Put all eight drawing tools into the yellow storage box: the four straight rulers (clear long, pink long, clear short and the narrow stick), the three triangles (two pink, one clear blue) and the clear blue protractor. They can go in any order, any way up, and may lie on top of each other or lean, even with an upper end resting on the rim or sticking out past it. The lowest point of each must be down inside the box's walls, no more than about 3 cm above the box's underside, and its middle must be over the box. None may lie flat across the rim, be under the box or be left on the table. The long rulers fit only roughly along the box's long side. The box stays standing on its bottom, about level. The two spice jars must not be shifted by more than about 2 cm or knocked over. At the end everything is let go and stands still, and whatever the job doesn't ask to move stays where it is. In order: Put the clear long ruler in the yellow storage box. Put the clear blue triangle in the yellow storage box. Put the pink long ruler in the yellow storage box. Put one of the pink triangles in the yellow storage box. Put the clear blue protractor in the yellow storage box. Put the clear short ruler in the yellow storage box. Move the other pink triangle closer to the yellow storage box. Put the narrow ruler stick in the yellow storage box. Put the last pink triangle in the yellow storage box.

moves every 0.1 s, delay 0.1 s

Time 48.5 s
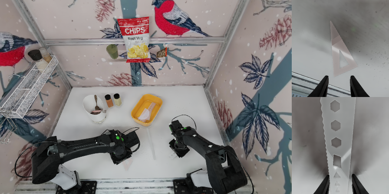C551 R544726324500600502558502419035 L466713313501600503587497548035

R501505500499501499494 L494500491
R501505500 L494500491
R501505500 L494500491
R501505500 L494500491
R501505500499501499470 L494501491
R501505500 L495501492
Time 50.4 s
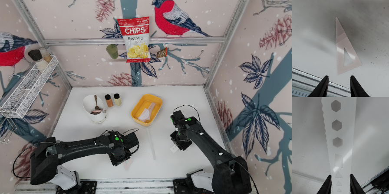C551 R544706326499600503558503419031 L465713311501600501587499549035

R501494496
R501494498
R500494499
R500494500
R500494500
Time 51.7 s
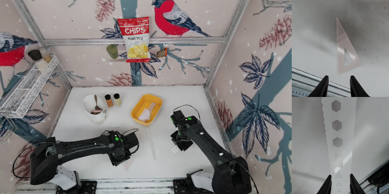C551 R545705325500600501557501418030 L465713311500600501587499549035

hold
hold
R492498512501497500490 L501513499
R484496524502494501490 L501525498
R470494543503490501490 L502530499
R461493556505487502490 L506528501
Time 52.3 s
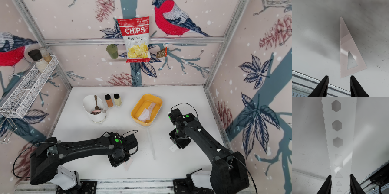C551 R541703330500600500561500420030 L463718309499600500587501549035

R454494565506485502490 L509522504
R453495567506485502490 L510518504501501497500
R453497567506485502490 L509516503
R454498566506485502490 L507516503
R455499565505485501490 L506516502
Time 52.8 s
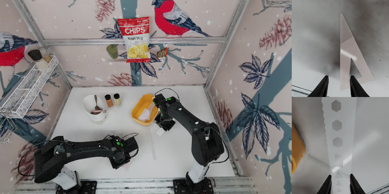C551 R523701355498600505572505431030 L464723310500600500587500549035

R455500564505485501490 L505516502
R456500561504485500490 L505517502
R459502557502485499490 L505520502
R470512542501487498490 L503520501500501500494
R481523527499489497490 L503519501500501501494
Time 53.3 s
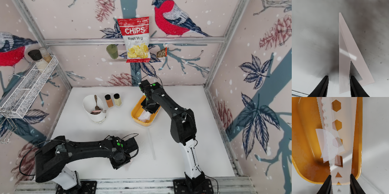C551 R501700387492598515582516445030 L464725310502600501587498549033

R495541507492492493490 L502519500500501501488
R499550502489494492490 L500519500499501502491
R502551499488496492490 L499519499499501503487
R503546496488497493490 L498519498498501503491
R503527496492497495514 L496519497498501504482
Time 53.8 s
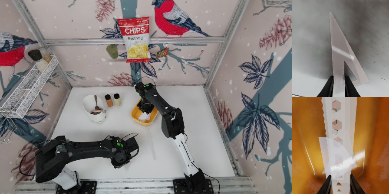C551 R500717389499600502585502448030 L466725311504600502587495549018

R503512497496497497512 L496518497498501504483
R503504497498497499511 L496518497498501504484
R502502499 L496519497498501504490
R502503499 L496518497498501504490
R502503499 L496518497498501504490
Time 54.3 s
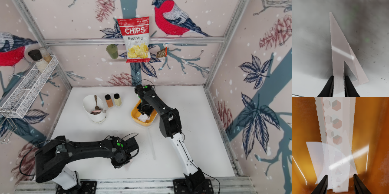C551 R500720388500600500586500448042 L466725311504600502587495549017

R502503499 L496507497498501504490
R502503499 L496495497498501504490
R501488500503498501500 L496476503499502503490
R501473500506498503500 L497457508499504503490
R501450498512498506500 L502448533505513498490
R499427499518497509500 L502447554510522495490
R501437479515487507500 L497456567513528496490
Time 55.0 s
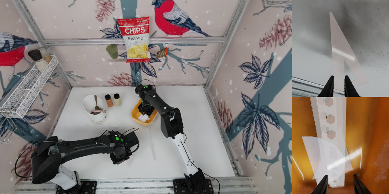C551 R502712385499600502586502448042 L467711318507600504590492543017

R503459459510476503500 L497461572516533498490
R506489439503467497493 L501467564516532499490
R506504432500463496493 L503473557515529500490
R505507432500461497492 L503487536510521502490
R506503433500460498500 L503495522506514502490
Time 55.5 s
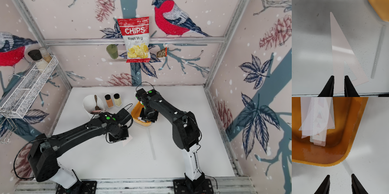C551 R505704358500600501598500480034 L466699339515598516598483513016

R506510437501466500500 L503499512504508502490
R506521440501472501500 L504498512503505501490
R505527455502481502500 L504498512503503500490
R501526470503488503500 L505498512503502500490
R495515491504494505500 L505498513504501499490
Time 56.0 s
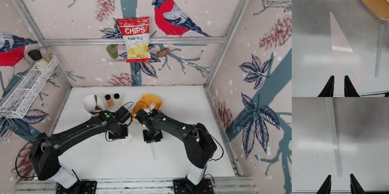C551 R509711334504600496599496512032 L465699339514598516599485507016

R493506501504496505500 L505498513504501499490
R493500506504498505500 L505498512503501499490
R496499504503498504500 L505498512503501500490
R498499502502498503500 L505498512503500500490
R499499501502498502500 L505498512503500499490
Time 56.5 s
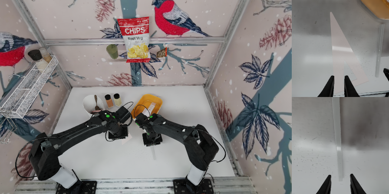C551 R508713333502600499599498514032 L465699339514598516599485506016

R499499501502498502500 L505498513504500499490
R499499501502498502500 L505498513504500499490
R499499500502498502500 L505498512503500499500
R499499500502498502500 L504498512503500499500
R499499500502498502500 L504498512503500499500
